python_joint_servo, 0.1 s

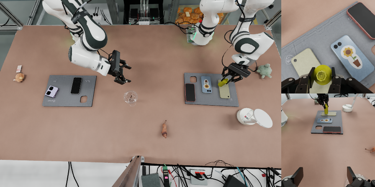R joints 9 13 28 -118 63 142 -105, 482 -45 270, -3 76 -65, 100 3 0, 89. L joints 2 0 10 -153 -67 159 113, 438 620 111, 33 -24 -91, -60 -80 -1, 36. Camera 885 49 1048, -34 -3 -94, -3 100 -3
right.servo_j([0.151, 0.227, 0.489, -2.055, 1.099, 2.478, -1.827])
right.gripper.move(0.089)
left.servo_j([0.030, -0.006, 0.183, -2.674, -1.174, 2.780, 1.965])
left.gripper.move(0.036)

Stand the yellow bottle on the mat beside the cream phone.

left.servo_j([0.094, -0.016, 0.238, -2.635, -1.055, 2.731, 1.869])
left.gripper.move(0.000)
